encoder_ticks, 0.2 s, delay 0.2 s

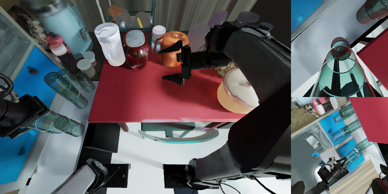R joints -8 101 91 -73 -71 32, 355 -66 267, 16 93 -32, -47 -21 -85, 92. L joints 47 73 73 -75 1 -4, 175 360 202, 20 18 -96, 77 -64 4, 62. Camera 55 -5 553, 50 1 -86, 1 -100 -1
1962,3199,3078,1213,1238,2409,92,2578,2879,2878,1200,2059,2003,62

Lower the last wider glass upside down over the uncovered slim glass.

1962,3199,3078,1213,1238,2409,92,2571,2882,2850,1231,2050,2002,21
